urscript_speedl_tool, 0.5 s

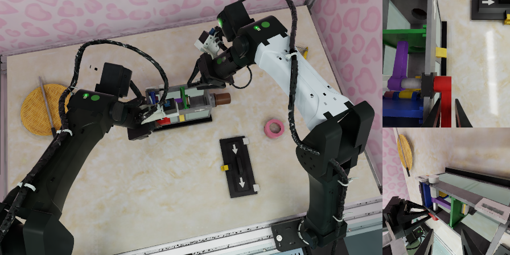R 14 608 296, -68 72 -16, 70 70 15, 34. L -94 660 202, 50 86 10, 19 0 -98, 17. Camera 767, 0 96 28, 100 0 0

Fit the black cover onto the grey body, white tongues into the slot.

speedl(in_tool([0.000, 0.000, 0.000, 0.00, 0.00, 0.00]), a=5) # right
rq_move(165) # right
speedl(in_tool([-0.002, -0.001, -0.058, -0.04, -0.02, 0.01]), a=5) # left
rq_move(211) # left
